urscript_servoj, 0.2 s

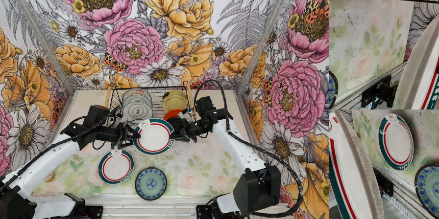R joints 15 82 75 -63 -54 26, 251 -100 235, -1 83 -56, -3 -56 -83, 4. L joints -26 74 63 -37 43 -55, 244 56 229, 12 -83 -54, 13 -53 84, 45. Camera -128 -66 882, 63 0 -77, 0 -100 0
servoj([0.2561, 1.4359, 1.3026, -1.0940, -0.9450, 0.4474]) # right
rq_move(245) # right
servoj([-0.4573, 1.2855, 1.0918, -0.6480, 0.7543, -0.9608]) # left
rq_move(132) # left

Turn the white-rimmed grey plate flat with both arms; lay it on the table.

servoj([0.2435, 1.4175, 1.2874, -1.0987, -1.0005, 0.3920]) # right
rq_move(255) # right
servoj([-0.3710, 1.2477, 1.1386, -0.7966, 0.8183, -0.8178]) # left
rq_move(131) # left
